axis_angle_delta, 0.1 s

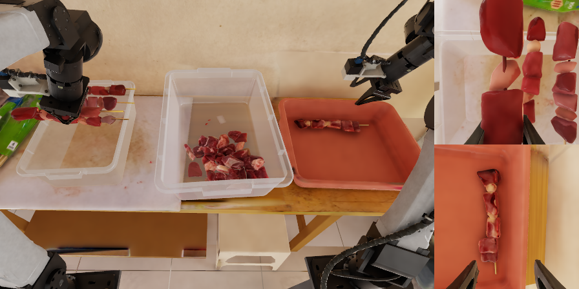R 425 -425 149, 24 31 -92, 97 -8 22, 60. L 344 324 184, 13 43 -89, 99 -4 12, 33. Camera -59 11 570, 61 -5 -79, -7 -100 2

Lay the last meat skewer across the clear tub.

right position: -1.3 -0.5 -2.2; rotation: 0.26 0.95 0.19 5.7; gripper: 6.0
left position: -1.5 1.6 -0.2; rotation: 0.54 0.75 0.37 6.8; gripper: 0.0
